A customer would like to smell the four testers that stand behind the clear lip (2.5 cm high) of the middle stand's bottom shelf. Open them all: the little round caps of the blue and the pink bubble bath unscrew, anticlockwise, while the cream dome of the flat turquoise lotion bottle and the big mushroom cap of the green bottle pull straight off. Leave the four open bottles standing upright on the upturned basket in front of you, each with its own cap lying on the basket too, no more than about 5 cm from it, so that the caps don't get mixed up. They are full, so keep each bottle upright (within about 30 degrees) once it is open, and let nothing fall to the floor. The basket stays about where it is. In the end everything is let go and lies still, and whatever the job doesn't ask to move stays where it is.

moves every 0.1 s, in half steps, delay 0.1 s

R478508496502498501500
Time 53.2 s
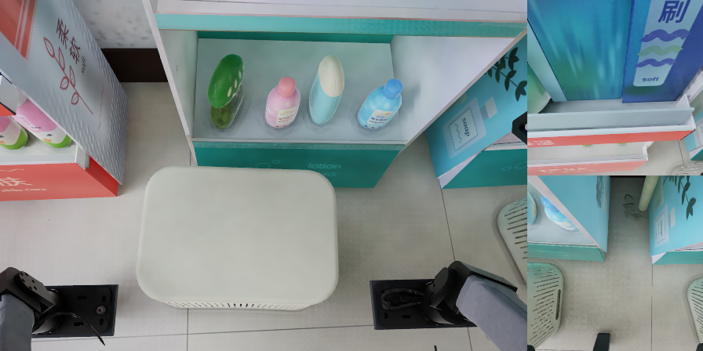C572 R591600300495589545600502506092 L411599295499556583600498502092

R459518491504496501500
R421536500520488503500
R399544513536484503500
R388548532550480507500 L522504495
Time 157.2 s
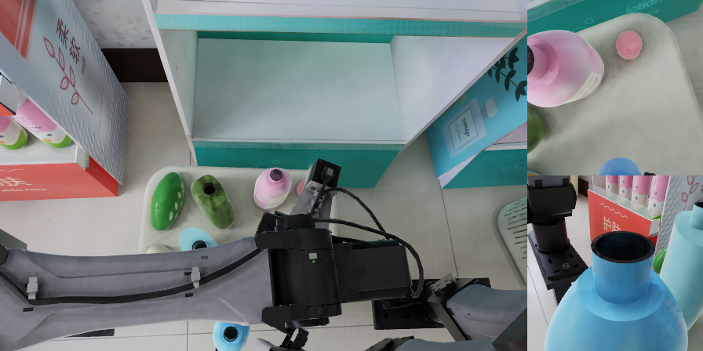C572 R497647241415518549549496587060 L518641274507591542594507468028

L524618463483526495490
L529604468487520493490
L531582477490512489490
L524570479490510489490
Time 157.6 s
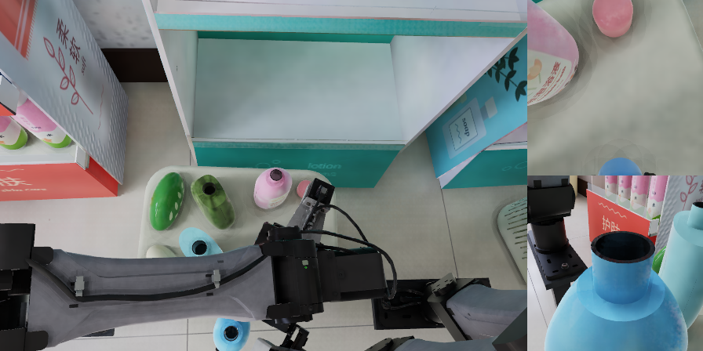C572 R497647241415518549550496587060 L519658272510592537592506461028

L520548480492508492490
L517532482491508494490
L513524481491508496490
L507524481490508497490
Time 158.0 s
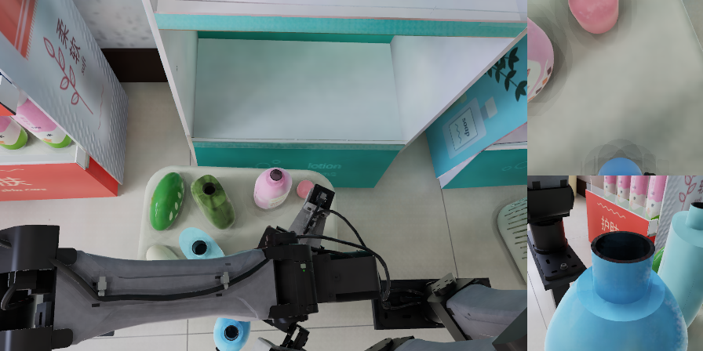C572 R497647241415518550550496587060 L521662272512592537592504460028

L505524481490508499490
L503524480492508500490
L500522484492506500526
L501516488496504501526
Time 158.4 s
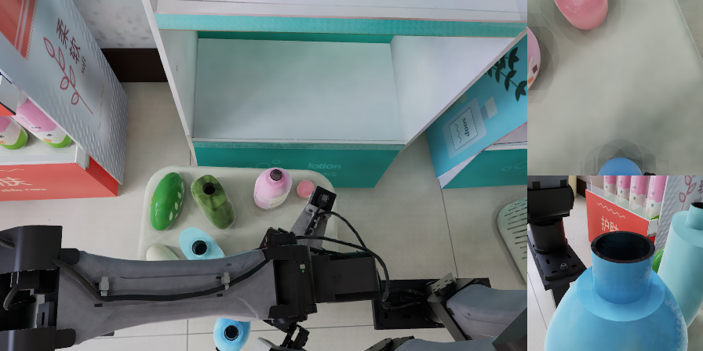C572 R497647241415518550550496587060 L522663271514593535591502459028

L502508494496502499522
L503502497
hold
hold
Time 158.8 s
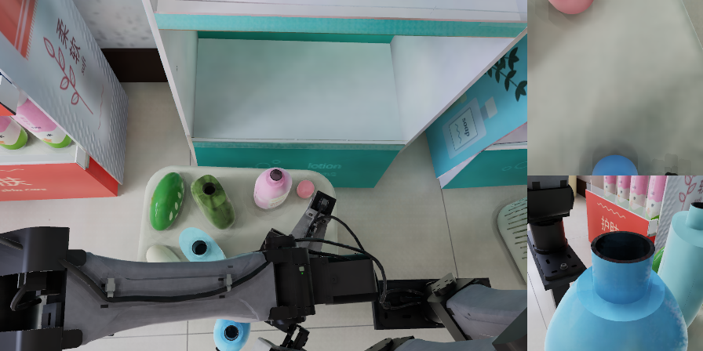C572 R497647241415518550550496587060 L522665270515593532590500457052

L498472501
L499446502
L506408502
L512372501
L491358504501504496500
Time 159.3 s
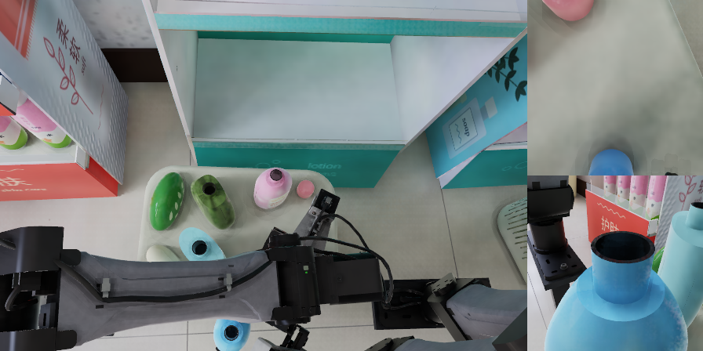C572 R497647241415518550550496587060 L524661270515593532590500457052

L457362505499508496500
R514498518 L404364510497516495500
R526498536 L376358515495522488500
R544498570500514500490 L348370518492526483500
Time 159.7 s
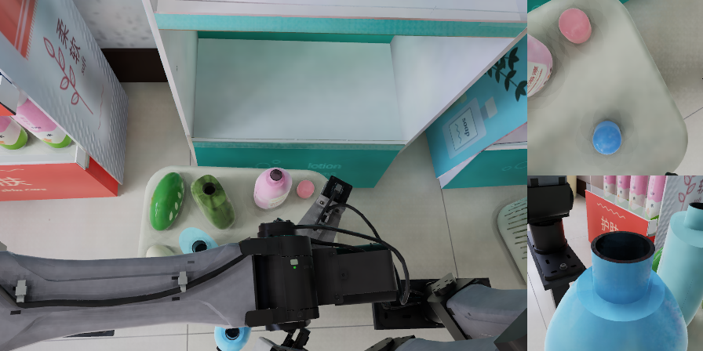C572 R498647242415517550550496587060 L521643269522593530587495451052

R549498589499526502490 L336388517490530483500
R540502600500526500490 L333422497488534482500
R535508602501522498490 L332448478486538482500
R520520580501514496490 L338484455485540479500
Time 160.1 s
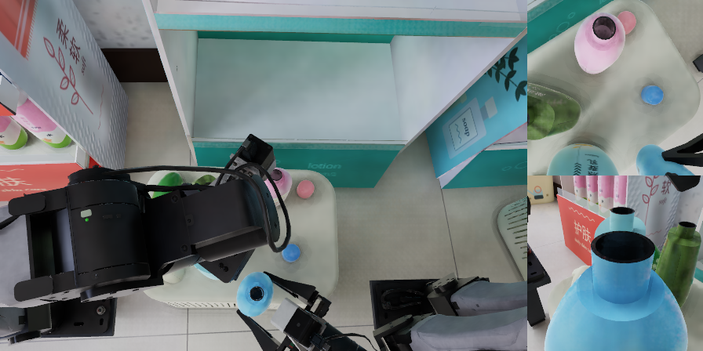C572 R506646255421516559560497580060 L496626273536590524580483442052

R506524547 L347504439483540477500
R493526513499492502490 L373524440485536479500
R487532501498490501490 L396532448486532484500
R488526497497492503490 L432542469489526489500
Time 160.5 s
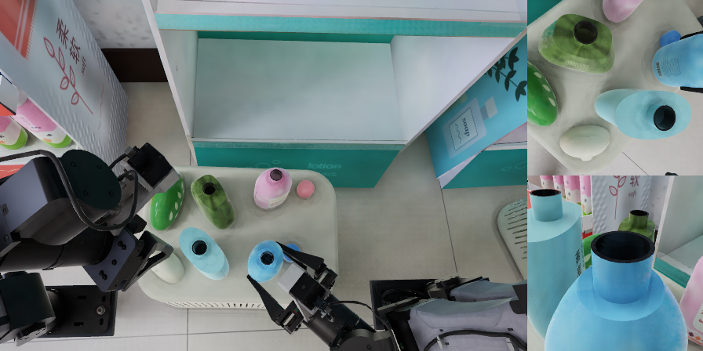C572 R509650264426518565565494576060 L471628268548587513570472434052

R490516499496494507490 L456550488492522492500
R492510500498494508490 L480530489494520492500
R496510501498496506490 L495508486498516491500
R496504501498496506490 L506486485501514490500
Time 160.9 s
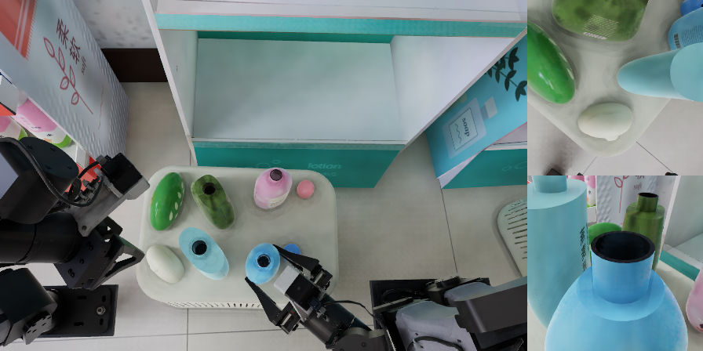C572 R508653264425518563564495577060 L463636268549587507566468432052

R498504501 L506486487500508492500
R498504501 L503488490500504492500
R498506501 L503488490500504492500
R498508501 L502490492500502494500
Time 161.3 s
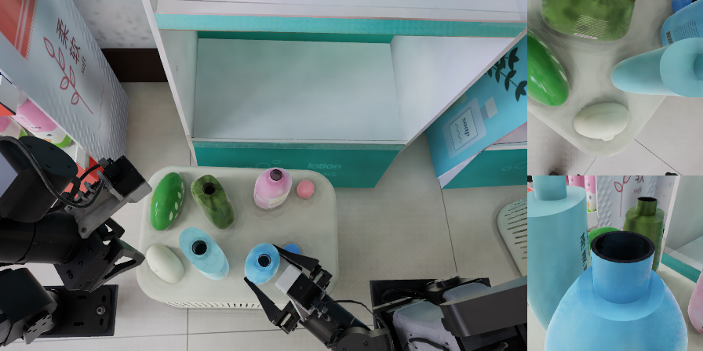C572 R507653264424516563564497577060 L464636267551586505563467430052

R498508499 L502492494
R498504499 L499494496
hold
hold
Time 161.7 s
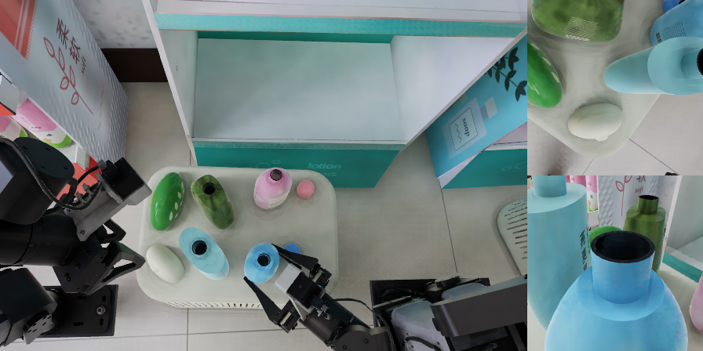C572 R507653264424516562563497578060 L464635266553585504561465429052

hold
hold
hold
hold
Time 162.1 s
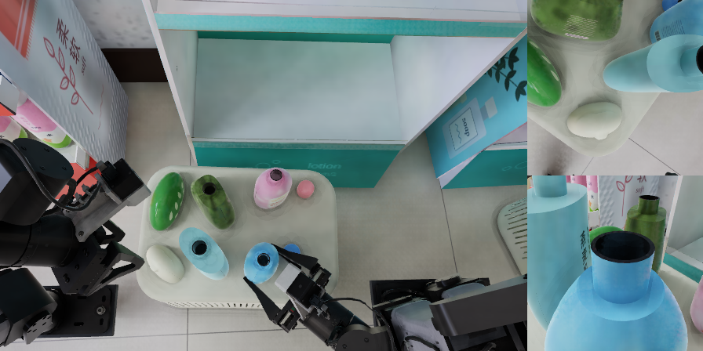C572 R507653264423516562563497578060 L464635266553585504561465429052

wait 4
R502504501501500498525
R502502501501500498525
R502502501501500498522
hold
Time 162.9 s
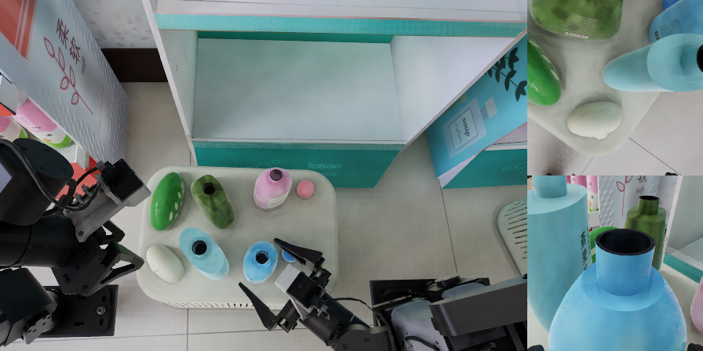C572 R507653264423516562563497578082 L464635266553585504561465429052

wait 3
R503496497
R505490495
R512478487
R518470480
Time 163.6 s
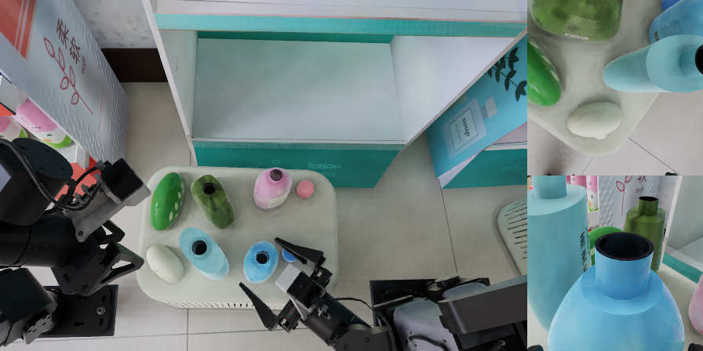C572 R507653264423516562563497578083 L464635266553585504561465429052

R527468476
R533472478502504492500
R538476483503506490500
R537478485503508488500
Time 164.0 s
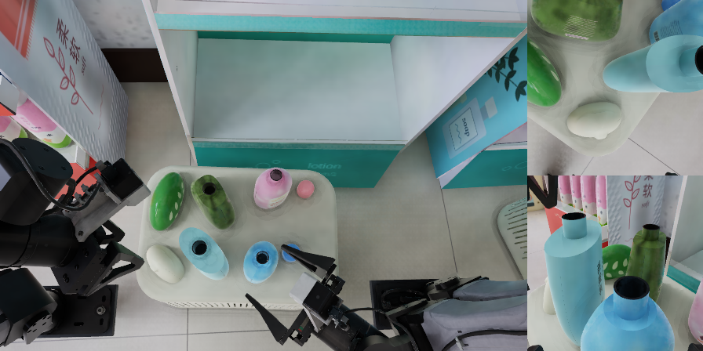C572 R510644260421514560560500580083 L464635266553585504561465429052

R536470489503508488500
R533460492503506490500
R536448505502504492500
R539444517504502493500
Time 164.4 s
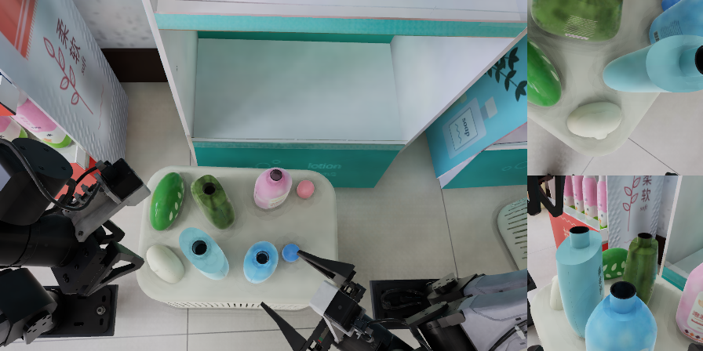C572 R515638257421515559560500580083 L464635266553585504561465429052

R542434536504502491500
R543428547507502489500
R535430547507504487500
R527438538508504484500
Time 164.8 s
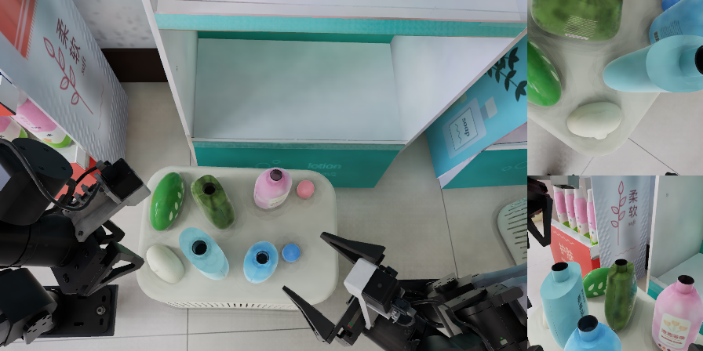C572 R522625263422513561562505578083 L464635266553585504561465429052

R504452507507500481500
R489454487506496485500
R487466480503496490500
R490480485502496494500
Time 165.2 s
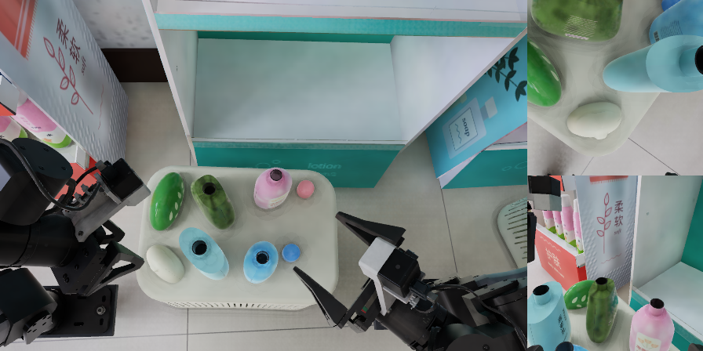C572 R523618266424516563564499577083 L464635266553585504561465429052

R498484493
R501480496
R501480496
R501480496
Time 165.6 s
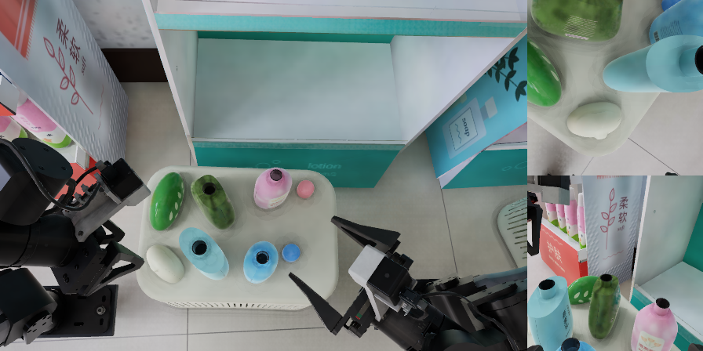C572 R522618265424517562563495578083 L464635266553585504561465429052

R501480496497500505500
R502486499
R502492501
R503498503
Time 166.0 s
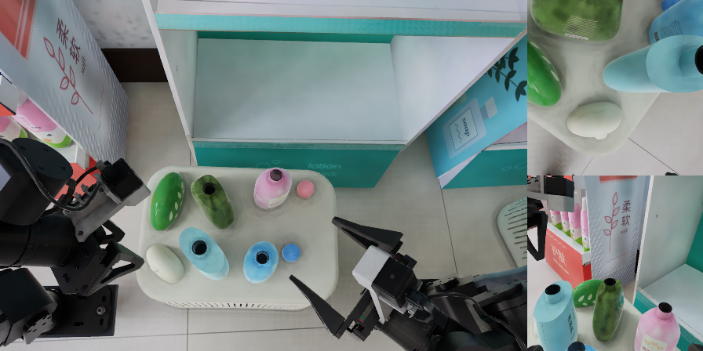C572 R522616264423517561562497579083 L464635266553585504561465429052

R503498503
R501496502
hold
hold
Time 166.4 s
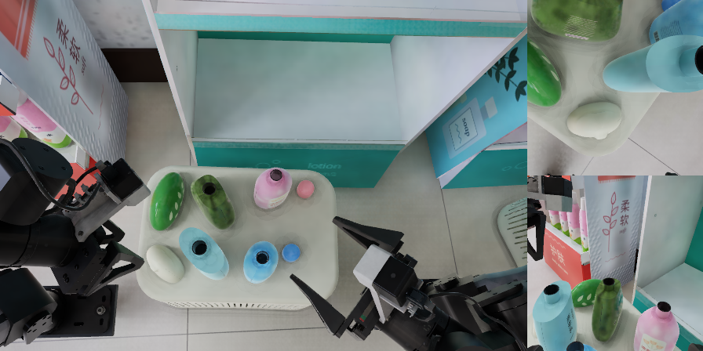C572 R522616265423517562562497578083 L464635266553585504561465429052

hold
hold
hold
hold
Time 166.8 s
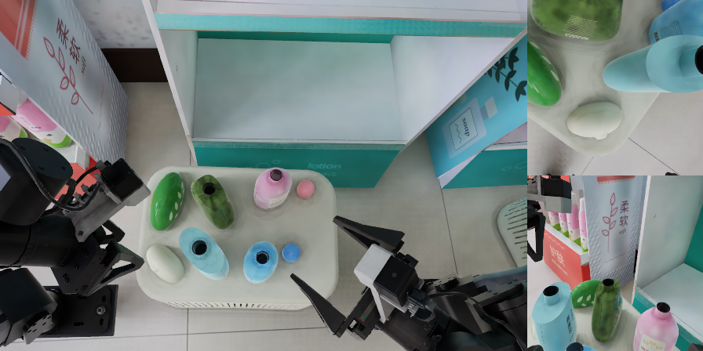C572 R522616265423517562563497578083 L464635266553585504561465429052

hold
hold
hold
hold
